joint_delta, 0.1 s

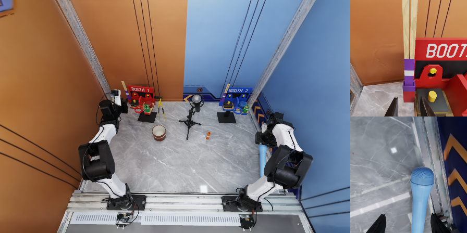R joints -26 97 76 -58 7 -11, 302 -476 110, 13 -20 -97, -29 -95 15, 55. L joints 13 98 67 21 21 4, 522 370 255, 98 -14 -17, -14 -99 0, 27. Camera -122 41 892, 63 1 -78, 1 -100 -1

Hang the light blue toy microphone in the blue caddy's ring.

R472549523457502481501 L500500500500500500499
